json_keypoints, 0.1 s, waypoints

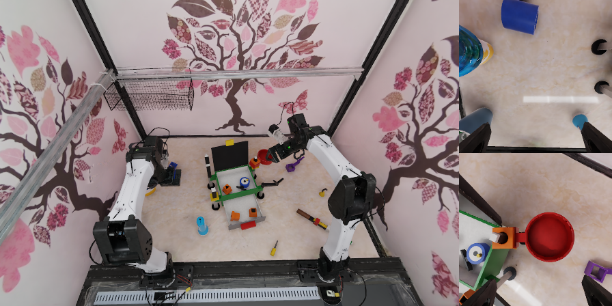R 442 -159 198, 35 40 -85, 60 -79 -13, 93. L 301 315 195, 20 1 -98, 1 -100 -1, 94. Camera -125 60 888, 64 -1 -77, -3 -100 -1
{"right": {"points": [400.8, -207.0, 300.3, 408.7, -114.6, 205.6, 475.8, -203.8, 191.1]}, "left": {"points": [277.4, 314.2, 312.8, 301.7, 258.4, 194.8, 301.0, 372.3, 195.8]}}

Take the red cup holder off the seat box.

{"right": {"points": [416.6, -226.0, 291.9, 409.5, -133.1, 197.3, 493.2, -209.3, 184.7]}, "left": {"points": [277.0, 314.5, 313.5, 301.3, 258.5, 195.5, 300.5, 372.4, 196.3]}}
